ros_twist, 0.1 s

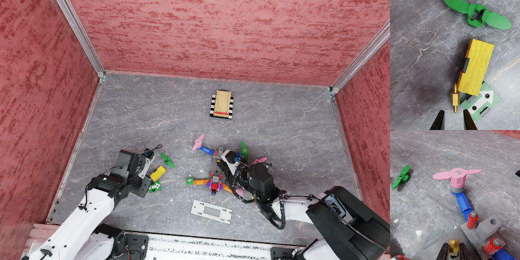R 297 -28 60, 59 70 -40, 76 -65 1, 11. L 214 250 50, 34 -13 -93, -37 -93 -1, 20. Camera 25 54 827, 47 3 -88, 8 -100 1

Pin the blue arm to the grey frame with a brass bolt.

right_twist: {linear: {x: -0.006, y: 0.002, z: 0.002}, angular: {x: 0.00, y: 0.00, z: 0.00}}
right_gripper: {position: 0.000}
left_twist: {linear: {x: 0.000, y: 0.000, z: 0.000}, angular: {x: 0.00, y: 0.00, z: 0.00}}
left_gripper: {position: 0.019}
